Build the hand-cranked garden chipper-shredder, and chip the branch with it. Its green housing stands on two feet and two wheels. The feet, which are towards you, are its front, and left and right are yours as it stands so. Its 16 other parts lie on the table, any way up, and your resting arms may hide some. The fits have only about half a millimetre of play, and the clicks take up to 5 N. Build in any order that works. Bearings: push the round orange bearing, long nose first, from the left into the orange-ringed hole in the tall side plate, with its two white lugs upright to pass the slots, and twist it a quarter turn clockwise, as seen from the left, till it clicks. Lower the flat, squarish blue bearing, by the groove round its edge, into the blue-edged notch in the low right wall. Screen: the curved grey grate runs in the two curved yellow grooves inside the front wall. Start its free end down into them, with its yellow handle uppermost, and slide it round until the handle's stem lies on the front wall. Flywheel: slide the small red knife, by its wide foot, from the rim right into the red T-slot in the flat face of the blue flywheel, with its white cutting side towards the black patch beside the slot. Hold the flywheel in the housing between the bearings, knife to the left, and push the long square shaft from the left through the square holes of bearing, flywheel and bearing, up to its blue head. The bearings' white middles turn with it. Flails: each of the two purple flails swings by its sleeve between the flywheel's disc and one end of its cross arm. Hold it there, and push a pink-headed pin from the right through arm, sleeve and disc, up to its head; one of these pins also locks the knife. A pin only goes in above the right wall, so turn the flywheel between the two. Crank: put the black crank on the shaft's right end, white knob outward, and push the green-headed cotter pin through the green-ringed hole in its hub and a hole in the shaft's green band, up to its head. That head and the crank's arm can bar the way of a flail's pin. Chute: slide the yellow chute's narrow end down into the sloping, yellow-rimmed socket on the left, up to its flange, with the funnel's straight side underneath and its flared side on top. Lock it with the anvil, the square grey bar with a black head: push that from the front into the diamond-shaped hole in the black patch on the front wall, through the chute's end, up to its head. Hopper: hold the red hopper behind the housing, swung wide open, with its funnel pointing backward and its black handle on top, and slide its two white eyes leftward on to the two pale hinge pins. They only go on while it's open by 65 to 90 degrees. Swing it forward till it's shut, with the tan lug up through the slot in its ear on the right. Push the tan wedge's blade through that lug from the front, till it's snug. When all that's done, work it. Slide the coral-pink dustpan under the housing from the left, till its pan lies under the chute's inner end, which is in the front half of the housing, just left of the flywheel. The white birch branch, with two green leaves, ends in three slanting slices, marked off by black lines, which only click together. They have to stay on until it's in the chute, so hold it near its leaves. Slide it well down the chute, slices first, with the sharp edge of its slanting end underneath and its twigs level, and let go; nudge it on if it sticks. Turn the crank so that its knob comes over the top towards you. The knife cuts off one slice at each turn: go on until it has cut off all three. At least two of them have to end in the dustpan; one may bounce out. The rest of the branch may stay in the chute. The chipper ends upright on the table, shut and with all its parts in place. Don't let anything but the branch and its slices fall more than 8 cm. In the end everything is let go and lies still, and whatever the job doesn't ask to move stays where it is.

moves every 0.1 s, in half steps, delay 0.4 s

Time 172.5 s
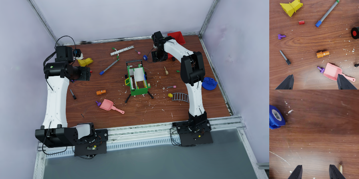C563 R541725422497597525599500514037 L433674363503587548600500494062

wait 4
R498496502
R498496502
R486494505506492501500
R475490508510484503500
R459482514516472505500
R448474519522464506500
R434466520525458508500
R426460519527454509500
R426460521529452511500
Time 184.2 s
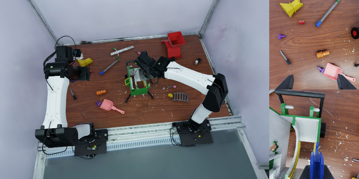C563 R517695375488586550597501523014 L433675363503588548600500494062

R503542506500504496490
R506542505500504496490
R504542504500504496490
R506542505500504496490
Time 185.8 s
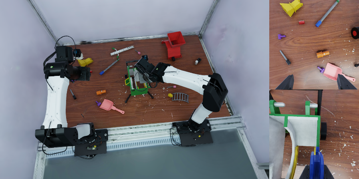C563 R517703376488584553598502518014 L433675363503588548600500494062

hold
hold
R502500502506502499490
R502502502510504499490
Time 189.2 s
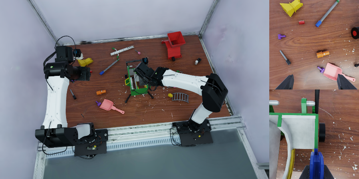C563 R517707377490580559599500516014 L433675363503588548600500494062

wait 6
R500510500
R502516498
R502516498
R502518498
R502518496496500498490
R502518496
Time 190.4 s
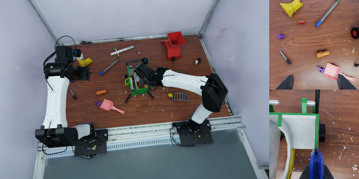C563 R517707377490580559599500517014 L433675363503588548600500494062

R502518496
R502518496
R502518496
R502518496
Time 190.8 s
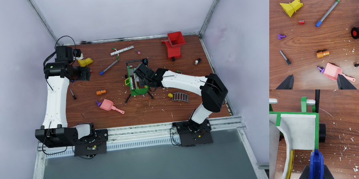C563 R517708377490580560599500516014 L433675363503588548600500494062

R502518496
R502518496
R502518496
R502518496
R502518496494500497490
R502518496494500497490
R502518496494500497490
R502518496494500497490
R502518496
R504510498494500499490
R504502500492502499490
R504508496490500497490
R507512493488500495490
R507512493488500497490
R509518491486500495490
R511522487485500493490
R511522487487500493490
R511522489487500493490
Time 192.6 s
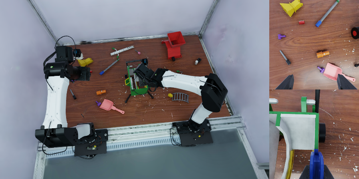C563 R517708377491580560599499516014 L433675363503588548600500494062

R511522489487500493490
R511522489487500493490
R511522489487500493490
R511522489487500493490
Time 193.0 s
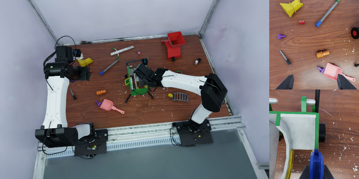C563 R517708377491580559599499516014 L433675363503588548600500494062

R511522489487500493490
R511522489487500493490
R511522489487500493490
R511522489486500495490
R511522489487500493490
R511522489486500495490
R511520489488500495490
R511520489488500495490
R511520489488500495490
R509516491490500497490
R507512493490500499490
R504508496492500501490
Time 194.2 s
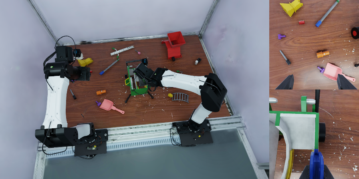C563 R517708377491580559599499516014 L433675363503588548600500494062

R502502498492502503490
R502506496490500501490
R505510492490500501490
R507514491490500499490
R507518489490500497490
R509522487488500495490
R511526485487500493490
R511524485487500493490
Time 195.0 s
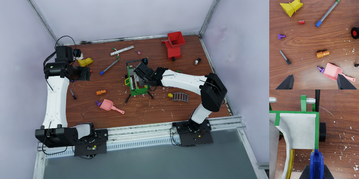C563 R517708377490581558599500517014 L433675363503588548600500494062

R511524485487500493490
R511524485486500495490
R511524485486500495490
R511524485486500495490
R511524485486500495490
R511524485486500495490
R511524485488500495490
R511524485489500493490
R511524485487500493490
R511524485486500495490
R511524485488500495490
R511524485488500495490
R507518487490498495490
R503514488494498497490
R501508492496498498490
R499502494500500500490
R501506492498498498490
R503512490496498498490
R505516488494498495490
R507520487492498495490
R509524485491498493490
R510526483491498493490
R510526481491498493490
R510526481491498493490
R510526483491498493490
R510526483491498493490
R510526483491498493490
R510526481491498493490
R510526481491498493490
R510526483491498493490
R512526483491498493490
R512526483491498493490
R510526481491498493490
R510526481491498493490
R510526483491498493490
R512516483491498493490
R510506483491498493490
R510494481491498493490
R508484483491498493490
R510472483491498493490
R510462483492498495490
R510464483496498498490
R510468483
R509472485
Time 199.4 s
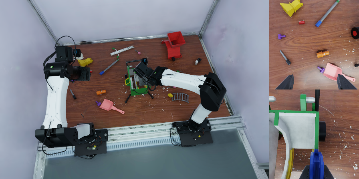C563 R517709377492583555599499516014 L433675363503588548600500494062

R509472485
R509472485
R509472485
R509472485
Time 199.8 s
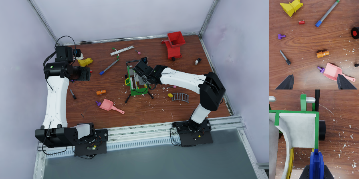C563 R517708377492584554599499516014 L433675363503588548600500494062

R509474487
R507476491
R503478494
R498478502506496501490
R493480507508498503490
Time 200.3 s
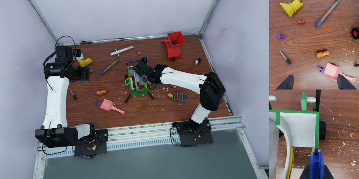C563 R518707376493585552599499516014 L433675363503588548600500494062

R489482513508498505490
R490488517508500505490
R488506523506504505490
R488516521504504502490
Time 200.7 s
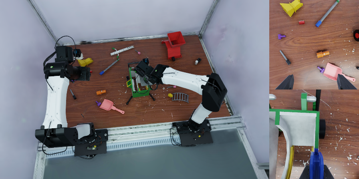C563 R520706372494587550598496517014 L433675363503588548600500494062

R488516519504504502490
R489516515
R495510510
R499506506
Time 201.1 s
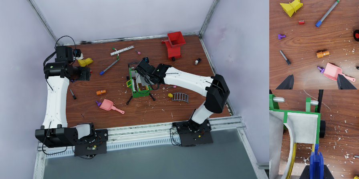C563 R519702372492585552598497520014 L433675363503588548600500494062

R504504502
R504506500
R504506496
R504506496
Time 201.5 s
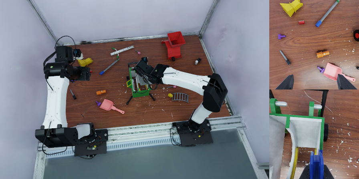C563 R517703374491584553598498519014 L433675363503588548600500494062

R504506496
R502504498
hold
hold
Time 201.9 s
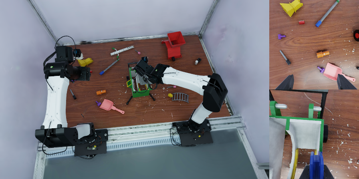C563 R518704374492584553598498519014 L433675363503588548600500494062

hold
R504502496504504502490
R509502495508506505490
R511502493509508507490
R511498493511508509490
R507496493507506507490
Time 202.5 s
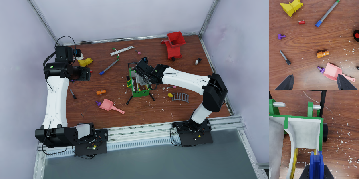C563 R518704374492584553598498518014 L433675363503588548600500494062

R505486494506502505490
R505486494
R505486494
R505486494
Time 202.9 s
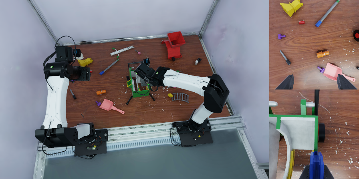C563 R520707374492582557599500513014 L433675363503588548600500494062

R505486494
R504488496
R504490496
R502494498
hold
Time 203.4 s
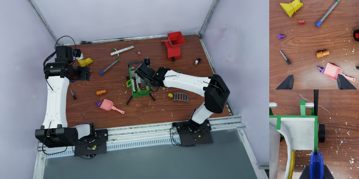C563 R520706374492582557599501513014 L433675363503588548600500494062

R496502498
R494500499
R494500499
R496500500
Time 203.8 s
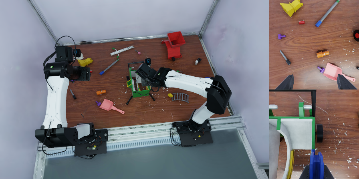C563 R521705374493581558599500513014 L433675363503588548600500494062

R496500500
R496500500
R496500500
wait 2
R494500499
R492500499
R494500499
R494500499
R496500502
R496500502
R496500502
hold
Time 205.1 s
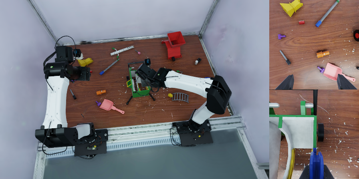C563 R520705373492581558599500513014 L433675363503588548600500494062

hold
R496500502
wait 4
R500500500502498500490
R500502502504498500490
hold
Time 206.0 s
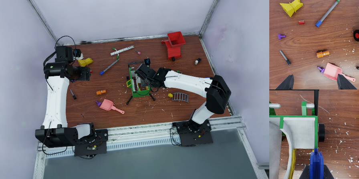C563 R520705373492581558599500513014 L433675363503588548600500494062

R502504500
R504506498
R506508499
R506504501
R504502500
R504500500
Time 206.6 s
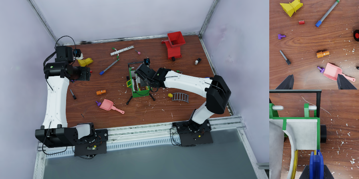C563 R519705374491580559599502514014 L433675363503588548600500494062

R504498500
R504498500
R504498500
R504500500
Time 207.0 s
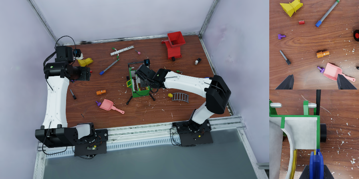C563 R519706373491580559599501514014 L433675363503588548600500494062

R504498500
hold
hold
hold
hold
